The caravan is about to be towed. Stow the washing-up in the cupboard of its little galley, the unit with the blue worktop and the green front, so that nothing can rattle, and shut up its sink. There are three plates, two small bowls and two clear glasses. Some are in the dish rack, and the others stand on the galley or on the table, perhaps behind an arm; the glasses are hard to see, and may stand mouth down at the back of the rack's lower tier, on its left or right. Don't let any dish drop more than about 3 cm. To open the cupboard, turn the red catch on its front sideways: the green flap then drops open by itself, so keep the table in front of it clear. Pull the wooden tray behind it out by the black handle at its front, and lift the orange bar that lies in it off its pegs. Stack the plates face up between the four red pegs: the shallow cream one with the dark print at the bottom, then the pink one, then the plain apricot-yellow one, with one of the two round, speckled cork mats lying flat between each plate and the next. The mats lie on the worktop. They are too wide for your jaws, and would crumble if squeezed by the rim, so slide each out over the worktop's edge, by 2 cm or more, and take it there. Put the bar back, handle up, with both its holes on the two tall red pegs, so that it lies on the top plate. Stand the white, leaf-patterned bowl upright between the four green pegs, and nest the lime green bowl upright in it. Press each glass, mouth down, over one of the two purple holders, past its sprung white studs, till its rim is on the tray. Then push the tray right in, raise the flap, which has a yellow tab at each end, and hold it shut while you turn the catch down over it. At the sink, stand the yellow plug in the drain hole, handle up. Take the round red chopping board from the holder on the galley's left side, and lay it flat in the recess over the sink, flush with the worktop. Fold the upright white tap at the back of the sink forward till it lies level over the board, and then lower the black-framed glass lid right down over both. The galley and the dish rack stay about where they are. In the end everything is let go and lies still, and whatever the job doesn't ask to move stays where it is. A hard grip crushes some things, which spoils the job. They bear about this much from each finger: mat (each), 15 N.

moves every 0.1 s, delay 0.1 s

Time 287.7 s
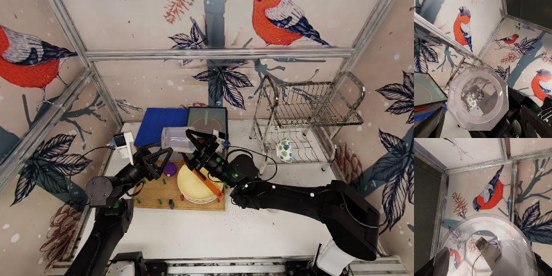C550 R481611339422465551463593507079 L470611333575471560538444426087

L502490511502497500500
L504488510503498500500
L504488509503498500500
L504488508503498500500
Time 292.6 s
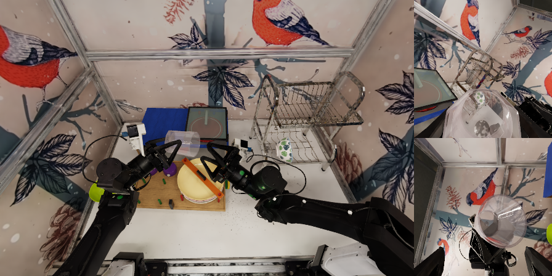C550 R498617330418473551480596518089 L475613340575482564546445431069

R514548498507499466500 L495504503495495515490
R517548498507498466500 L493503501495496515490
R522547497506498466500 L492503497495496514490
R525547497506498466500 L490503495495497514490
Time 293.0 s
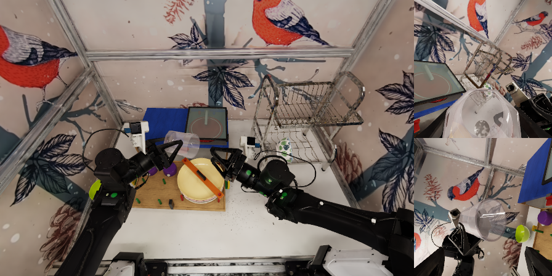C550 R503622332414490551505596528089 L474614341574495567555448435069

R529548495505497466500 L490504493495497514490
R531548494504497466500 L489503491495498514490
R534547493503497466500 L489504489494498515490
R536545491503497467500 L489504487494499515490
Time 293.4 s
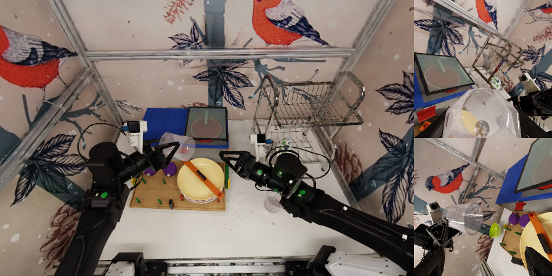C550 R514628333415508552530588536089 L470616339571508570564452440069

R540542489502496468500 L488507487493499516490
R542538488502496469500 L488511487493499516490
R528531488500496477500 L492510490495500512490
R527528486500495479500 L491514493494500514490
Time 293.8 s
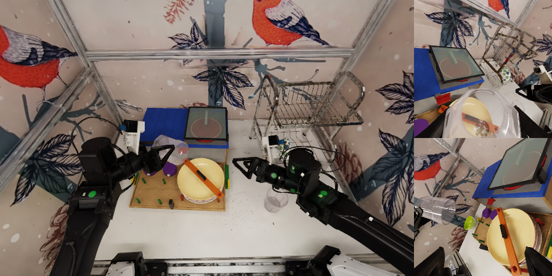C550 R527635332421526555553575540089 L466617337566522571573458446069

R531528485500495478500 L489517496493500516490
R529524486500496481500 L489512498495500515490
R532523484501496481500 L489519504495501516490
R532525481501495480500 L490526507494501517490
